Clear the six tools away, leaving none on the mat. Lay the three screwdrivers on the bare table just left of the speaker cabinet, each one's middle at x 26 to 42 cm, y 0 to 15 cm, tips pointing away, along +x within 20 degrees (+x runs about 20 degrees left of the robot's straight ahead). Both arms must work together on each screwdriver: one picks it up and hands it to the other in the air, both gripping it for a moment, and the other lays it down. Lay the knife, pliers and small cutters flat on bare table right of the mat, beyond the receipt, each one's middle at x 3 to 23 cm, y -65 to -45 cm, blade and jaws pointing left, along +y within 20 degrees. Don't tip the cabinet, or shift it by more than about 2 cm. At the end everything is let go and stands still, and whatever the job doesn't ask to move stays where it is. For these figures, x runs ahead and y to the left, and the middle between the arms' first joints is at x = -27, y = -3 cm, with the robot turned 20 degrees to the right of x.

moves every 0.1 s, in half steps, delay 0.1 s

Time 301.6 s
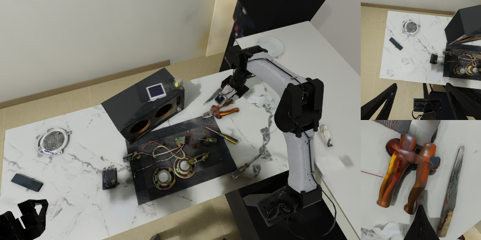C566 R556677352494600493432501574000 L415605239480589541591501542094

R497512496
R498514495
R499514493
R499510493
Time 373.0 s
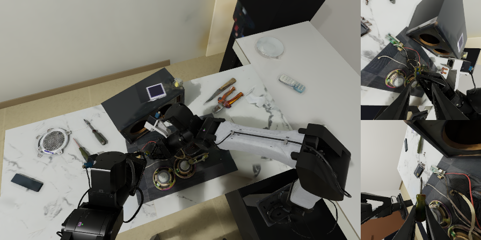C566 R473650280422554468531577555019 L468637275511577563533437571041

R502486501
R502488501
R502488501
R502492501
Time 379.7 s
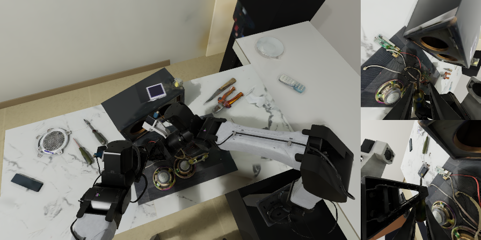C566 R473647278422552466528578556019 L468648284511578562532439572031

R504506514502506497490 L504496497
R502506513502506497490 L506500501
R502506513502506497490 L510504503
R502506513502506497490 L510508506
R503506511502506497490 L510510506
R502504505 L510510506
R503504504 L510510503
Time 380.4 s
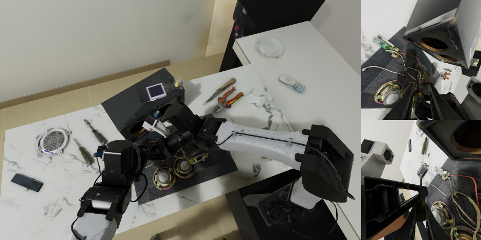C566 R473647279422553468529577557019 L468649284510578562532438572031

L511510501
L511508501501500498470
L510508499500500500470
R502502497 L512504502501502498482
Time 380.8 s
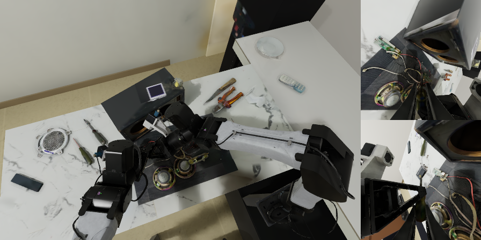C566 R473647280421553469530577557019 L467649285509578562532439572019

R504502497 L513504501502502497482
R504502497 L513504501502502497482
L511502501
L508500502
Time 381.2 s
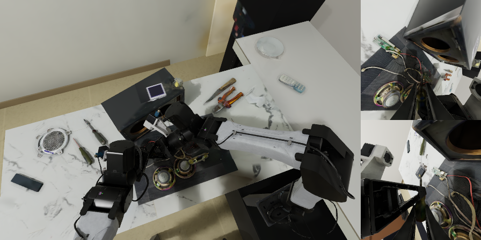C566 R473648280422554469531577556019 L468650284509578562532439572019

R498496499 L505498503
R498496499 L503498502
R498496499 L503498502
R498496499 L503498502
R498496499 L503498502
R498496499 L503496502
R498496499 L503496502
R498496499 L503498502
R498496499 L503498502
R498496499 L503498502
R498496499 L503496502
R498496499 L503496502
R498496499 L503498502
L503498502
R498496499 L503498502
L503498502
L503498502
L503498502
R498496499 L502498501
L502498501
L503498499
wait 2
R498498499501498503528
R498498499501498503528
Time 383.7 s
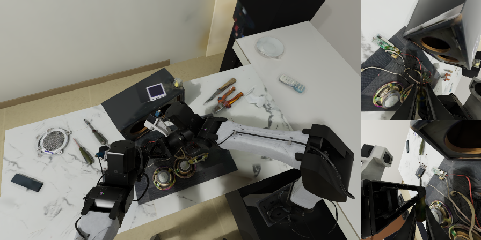C566 R474649280422555469532577555033 L468649285510576564532437571019

R499498497501498503523
R492490498503496506500 L497508489493500501490
R492490498503496506500 L497510489492500502490
R492488498503496506500 L497510489492500502490
R515474506503496506500 L497508489493500501490
R537460516503496506500 L497510489493500501490
R564458524510490499500 L475510488487502507490
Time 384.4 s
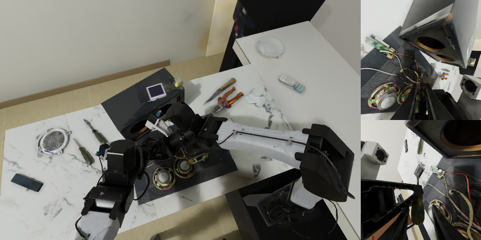C566 R476647280422555468532577555045 L470648287513575565532434568019

R583460528517482491500 L443514487480504512490
R571482525515484485500 L435518485481500514490
R566512516514482476500 L408522485475500520490
R567536507513480468500 L392526481470502525490
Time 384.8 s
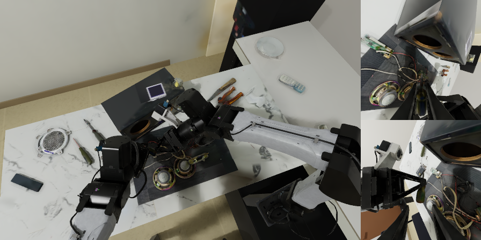C566 R483639285423556469527572564045 L467647287516577562536437569019

R567544503514480467500 L383524483469504526490
R570546509515480465500 L378526480467506527490
R574554516517480461500 L382532473464508528490
R572554519518482460500 L388534472463510525490
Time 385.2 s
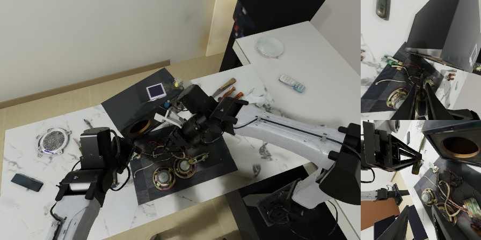C566 R488639285431565467525564573045 L453647290511583554545447572019

R574560518519480458500 L385538473463510525490
R580568517518480455500 L384540474462510527490
R580568517515482456500 L390540475463510525490
R582566518515482456500 L389546477460510526490
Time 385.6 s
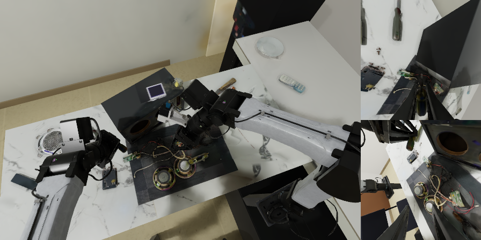C566 R495642287442576470523550584045 L439650293508589544555459573019

R582564518515480456500 L389548477460510526490
R578560516515480456500 L389550477460508526490
R580562517515480456500 L389554477460506526490
R583564516515480456500 L388554479460506526490
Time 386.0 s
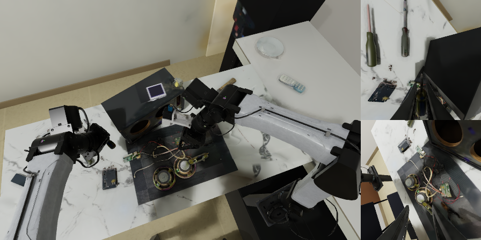C566 R501645289452584474520539590045 L429654297504593536562470572019

R583564516515482456500 L393552479461506524490
R586568518515480456493 L392556476460506526490
R589570517515480453493 L391558474459506525490
R588572515512480454500 L396556469460506523490
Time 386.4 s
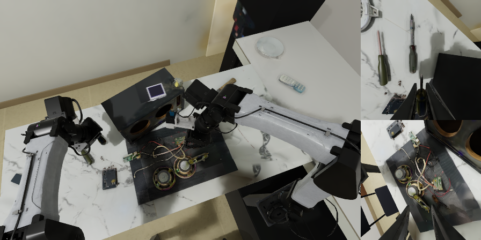C566 R506648292462591482515525596039 L418660303498596528569481570019

R598580513514480450495 L406566464461504522490
R602584511515478449495 L422572452462500518490
R596576508511482451500 L435566448466498516490
R586564509513482457500 L448560446473496512490
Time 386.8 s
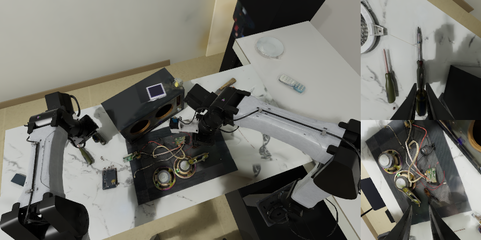C566 R514655294476596489508514599034 L411669306494598521573490567019

R579554510511484460500 L453548449477494512490
R578552507510486462500 L456542452480492512490
R572544506508488465500 L457540453483492511490
R569538504504490468500 L458538456483492511490
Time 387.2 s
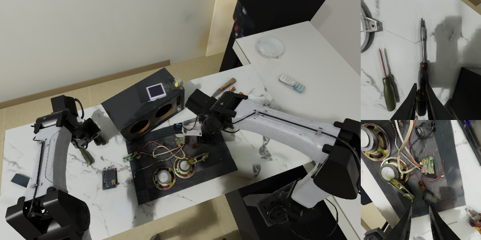C566 R519661296485599495503505600034 L410673305493598519574492567019

R563532503503490470494 L459538454483492511490
R561528502502490471494 L460532457483492511490
R563530498502492471500 L461534455483492511490
R564530497502492471500 L463538452481492510490
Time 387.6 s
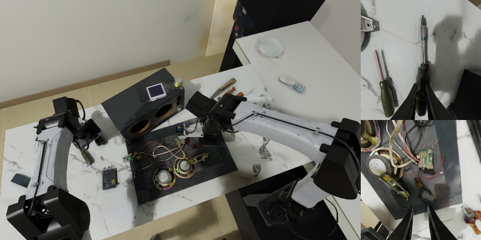C566 R522663298489599499499501600029 L410674305493598519574492567019

R559526496501494473500 L464540450481490510490
R553518495499496477500 L465538448479492509490
R547512494497496477500 L466540447477492508490
R546510491496498479500 L466538447477490508490
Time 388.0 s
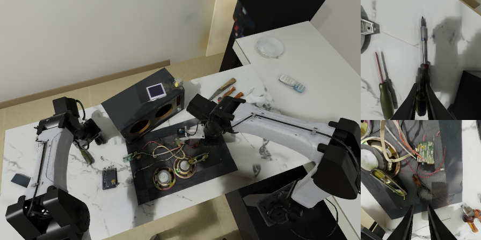C566 R523665299492600502497498600029 L410674306492598521574492566019

R547510490496498479500 L467538445477490508490
R545510489493498480500 L467538445477490508490
R544510488493500480500 L467538448477492508490
R537510486493500484500 L467538448477492508490
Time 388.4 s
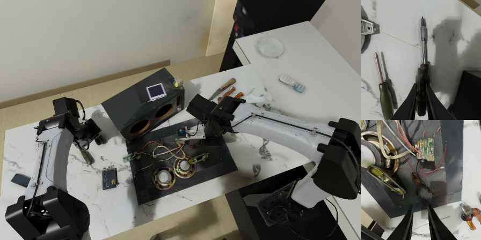C566 R526665298496600502496498600029 L410674306492597521574491566019

R527508488493500487500 L466538447477492508490
R518506492495500493500 L467538448477492508490
R508502498 L466538447477492508490
L467538448477492508490
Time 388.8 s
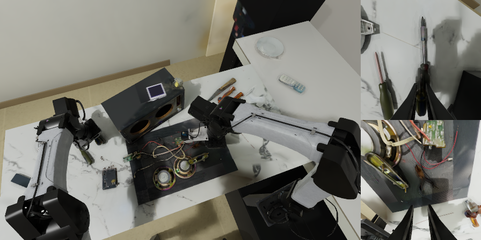C566 R529666297501600499496501600029 L410674306492597521574491566019

L467538445476492507490
R497502501 L468538446476492507490
R496502500 L468538446476492507490
R496502500 L466538447477492508490
R496502500 L466538447476492507490
R496502500 L467538448476492507490
R497502501 L467538448477492508490
L466538447477492508490
R497502501 L466538447476490507490
L468538446476492507490
L467538448476492507490
L467538448476492507490
L467538448477492508490
L467538448477492508490
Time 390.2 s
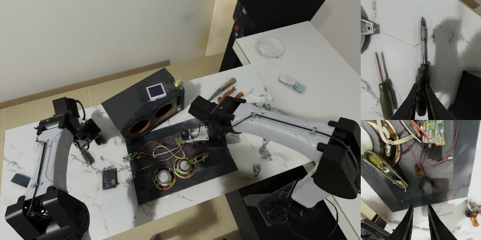C566 R529666297501600500496500600029 L410674306492597521574491566019

L467538445476490507490
L482504471486494504490
L496472495496498503490
L490460485491496504490
L480452475485494506490
L471472454478492506490
L468500434470490504490
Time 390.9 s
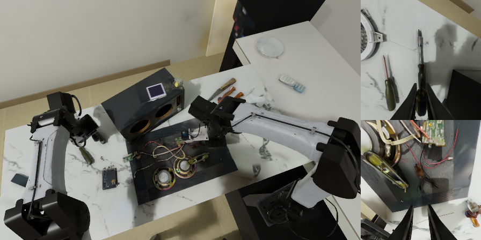C566 R529666297501600499496501600029 L409666308491597524574490566019

L467526427470490504490
L468532434474492506490
L466534447480492507490
L464530457486492508490
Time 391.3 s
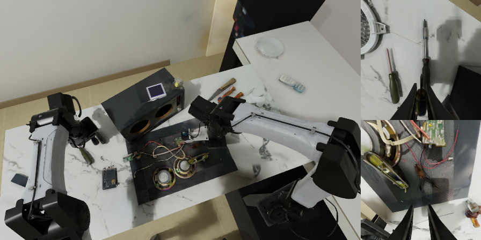C566 R529666297501600499496501600029 L410671302493599514574495567019

L465524472492494510490
L466520479494494510490
L465508481496494511490
L464504482497494510490
